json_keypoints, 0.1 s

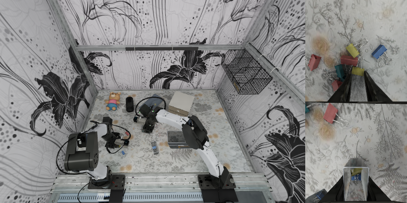R 327 95 37, 7 28 -96, 96 -27 0, 38. L 221 286 17, 0 -24 -97, -97 24 -6, 28. Camera -123 51 882, 64 0 -76, -1 -100 0
{"right": {"points": [318.1, 61.3, 151.9, 299.1, 103.1, 37.3, 354.9, 87.6, 37.0]}, "left": {"points": [220.2, 314.2, 133.6, 197.1, 291.4, 15.5, 243.9, 279.8, 18.5]}}

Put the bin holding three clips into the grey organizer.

{"right": {"points": [317.7, 57.3, 179.1, 308.2, 100.6, 65.0, 355.2, 86.2, 66.2]}, "left": {"points": [220.2, 311.3, 142.4, 200.1, 286.6, 25.1, 237.3, 278.1, 26.8]}}
